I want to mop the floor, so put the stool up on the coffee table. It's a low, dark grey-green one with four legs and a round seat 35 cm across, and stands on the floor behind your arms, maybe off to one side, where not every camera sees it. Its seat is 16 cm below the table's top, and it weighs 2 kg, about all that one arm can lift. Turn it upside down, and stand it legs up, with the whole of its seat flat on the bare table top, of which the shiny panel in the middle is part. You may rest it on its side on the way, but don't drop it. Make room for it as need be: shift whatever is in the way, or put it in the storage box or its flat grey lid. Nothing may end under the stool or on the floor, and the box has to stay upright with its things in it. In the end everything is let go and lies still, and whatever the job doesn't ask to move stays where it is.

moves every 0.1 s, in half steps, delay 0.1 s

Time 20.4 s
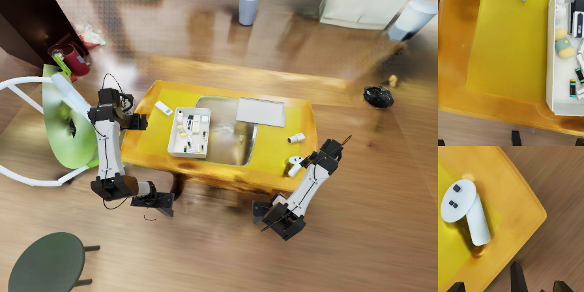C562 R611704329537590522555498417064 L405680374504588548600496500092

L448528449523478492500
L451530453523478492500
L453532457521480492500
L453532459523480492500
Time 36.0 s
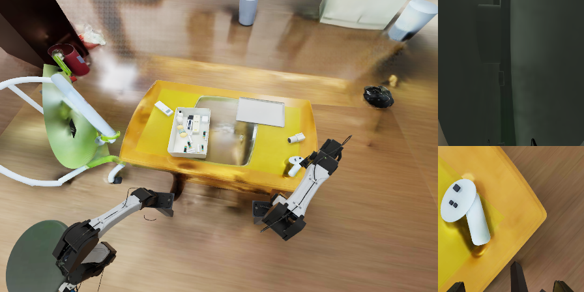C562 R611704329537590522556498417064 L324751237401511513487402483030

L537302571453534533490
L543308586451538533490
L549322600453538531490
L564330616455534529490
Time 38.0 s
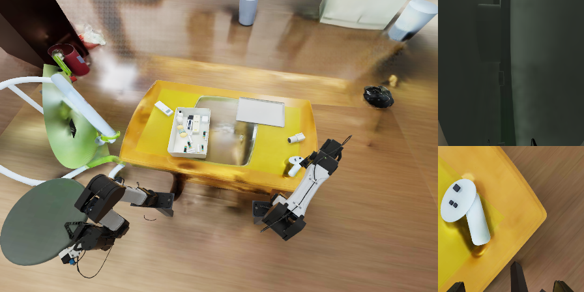C562 R611704329537590522555498417064 L346714271406499535500400498030

L502466500475500513490
L502466500475500513490
L500466500475500513490
L500466498473500513490
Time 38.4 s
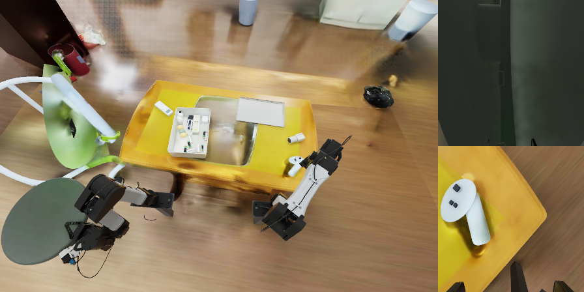C562 R611704329537590522555498417064 L346714271407499536500400497030

L502466498473500513490
L500462498471500515490
L500458498468500517490
L500500500500500500490
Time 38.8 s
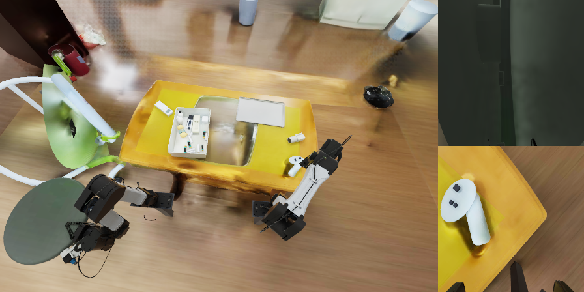C562 R611704329537590522555498417064 L346715271407500536499400496030

L500500500500500500490
hold
L500484500487500507490
L498478498483502510490
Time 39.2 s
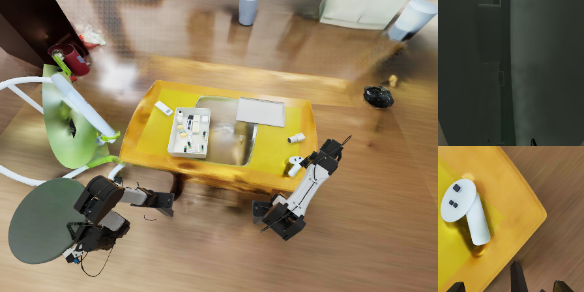C562 R611704329537590522555498417064 L346717272406501535495401489030

L500478500481502510490
L500480502483504510490
L500480504483504510490
L500480504483504508490
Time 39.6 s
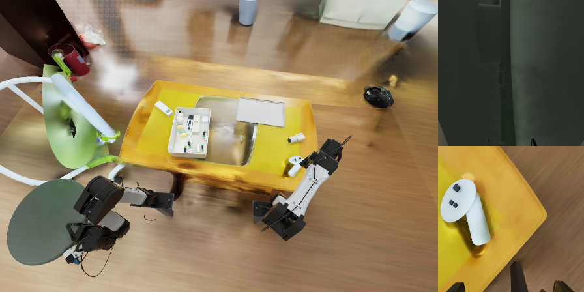C562 R611704329537590522556498417064 L346717271406500534496401490030

L500480504483504508490
L500476504481504510490
L500466504473506515490
L501468506475508515490
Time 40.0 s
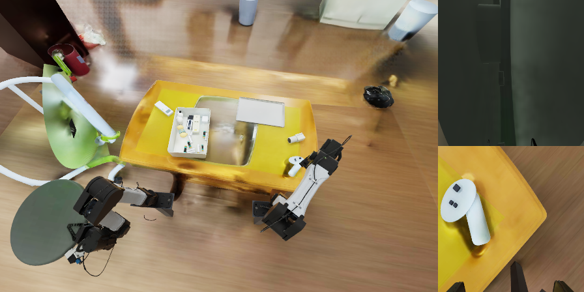C562 R611704329537590522556498417064 L346719271405501532494401487030

L503472508479508512490
L503472510479510510490
L503476510481510510490
L503472510479510512490
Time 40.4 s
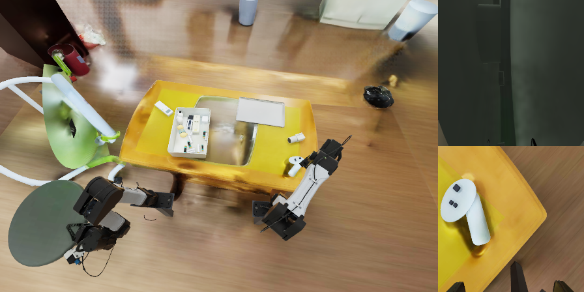C562 R611704329537590522556498417064 L346719270405502532494401486030

L501462508471510515490
L501470508477510512490
L501470508479510512490
L501462508473510515490
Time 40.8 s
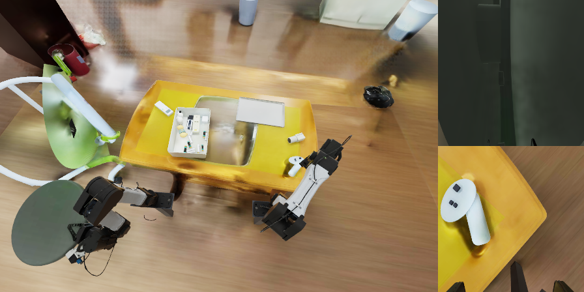C562 R611704329537590522556498417064 L346719271405502532493401486030

L501468508477510512490
L501468508479510512490
L501464508473510515490
L501464508475510515490
